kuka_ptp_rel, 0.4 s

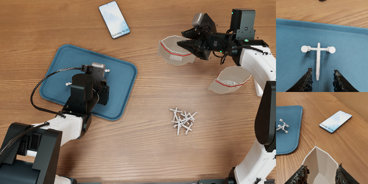R joints -2 113 74 -10 -57 -43, 461 -119 149, 38 82 -42, 90 -43 -2, 28. L joints -13 94 27 28 3 0, 367 160 45, 74 -22 -64, -26 -97 3, 24. Camera 30 40 900, 32 -1 -95, -3 -100 0

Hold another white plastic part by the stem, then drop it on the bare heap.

R: GRIP(27.6)
L: PTP_REL {A1 -0.16, A2 -0.06, A3 0.22, A4 -0.62, A5 -0.14, A6 0.18}
L: GRIP(23.7)
